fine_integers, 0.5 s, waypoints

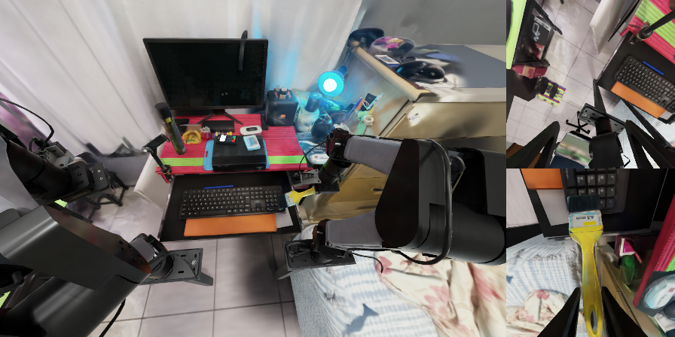R 209 -284 45, 11 -3 -99, 99 -7 11, 32. L 122 354 208, 15 8 -99, 51 -86 0, 92. Camera -85 2 570, 60 -8 -79, -9 -100 4
20915,-28414,4509,22252,20795,844,3173,12160,35382,20818,-29825,-8122,-2539,9200

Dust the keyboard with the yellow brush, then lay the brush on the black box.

21776,-18451,4509,22044,20529,988,0,12366,35503,21021,-29858,-8221,-2667,9200
